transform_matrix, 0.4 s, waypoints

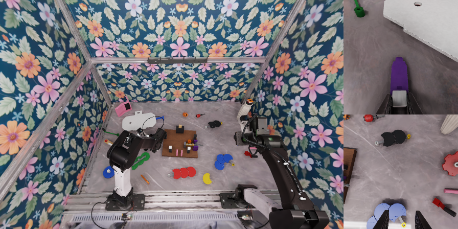R 271 -309 210, 57 1 -82, 1 -100 0, 32. L 368 258 16, 53 60 -60, 75 -66 1, 21. Camera -119 62 883, 64 -1 -77, -1 -100 0
right matrix: 0.819 0.014 0.574 0.271 0.010 -1.000 0.011 -0.309 0.574 -0.003 -0.819 0.210; gripper: 0.032
left matrix: 0.388 0.752 0.533 0.368 0.451 -0.659 0.601 0.258 0.804 0.007 -0.595 0.016; gripper: 0.021

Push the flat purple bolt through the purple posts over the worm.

right matrix: 0.818 0.015 0.574 0.271 0.010 -1.000 0.011 -0.309 0.575 -0.003 -0.818 0.210
left matrix: 0.396 0.751 0.528 0.367 0.450 -0.660 0.601 0.258 0.800 0.000 -0.600 0.046; gripper: 0.001
